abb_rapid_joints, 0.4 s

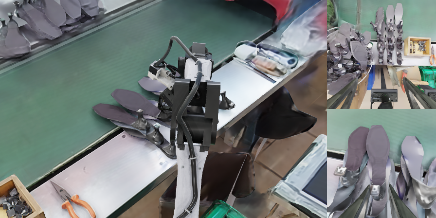R joints -50 138 117 -51 -31 -56, 410 -585 83, 58 12 -81, 20 -98 -1, 36. L joints 13 77 100 -85 7 11, 273 272 339, 49 -1 -87, 1 -100 2, 92. Camera -192 16 878, 51 -51 -69, -69 -72 1
T_ROB_R: MoveAbsJ [-50.1,138.1,117.0,-50.6,-31.0,-56.1], vmax, fine, tool0;
T_ROB_R: g_MoveTo 36.0;
T_ROB_L: MoveAbsJ [12.8,76.7,99.6,-84.7,7.1,10.5], vmax, fine, tool0;
T_ROB_L: g_MoveTo 91.8;

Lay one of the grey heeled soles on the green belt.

T_ROB_R: MoveAbsJ [-49.4,138.4,117.3,-51.5,-30.9,-56.1], vmax, fine, tool0;
T_ROB_R: g_MoveTo 34.9;
